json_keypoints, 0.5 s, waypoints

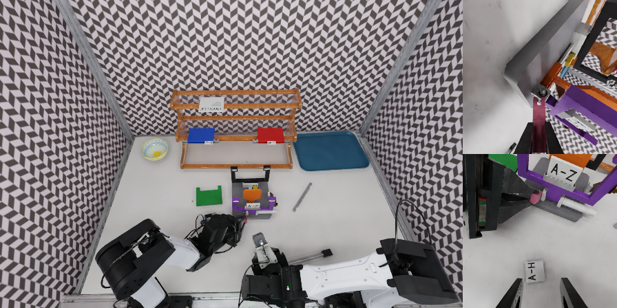R 142 -23 71, 75 15 -64, 32 -93 17, 40. L 264 38 52, 65 -61 -46, 56 -2 83, 13. Camera -104 64 875, 64 1 -77, -1 -100 -2
{"right": {"points": [51.6, -40.6, 148.0, 132.4, 5.1, 66.2, 151.8, -50.9, 76.1]}, "left": {"points": [186.3, 111.4, 107.1, 273.6, 38.1, 66.2, 254.9, 38.7, 38.6]}}

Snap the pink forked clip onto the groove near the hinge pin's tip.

{"right": {"points": [51.6, -40.6, 148.0, 132.3, 5.2, 66.2, 151.8, -51.0, 76.1]}, "left": {"points": [176.2, 112.4, 115.4, 259.7, 39.1, 68.9, 248.3, 39.4, 52.4]}}
